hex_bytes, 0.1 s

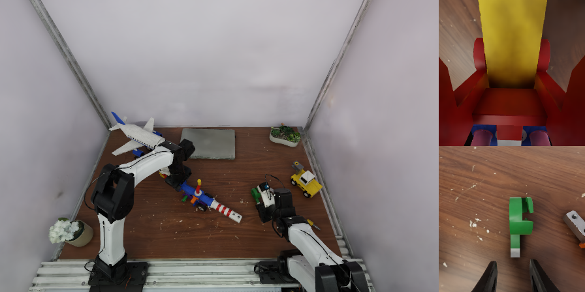R 187 857 369, -28 75 61, 92 3 39, 37. L -167 835 453, 0 100 0, 53 0 85, 52. Camera 896, 0 78 63, 100 -1 0

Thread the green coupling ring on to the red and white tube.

8008008008008008009ED8008008008008008009A0
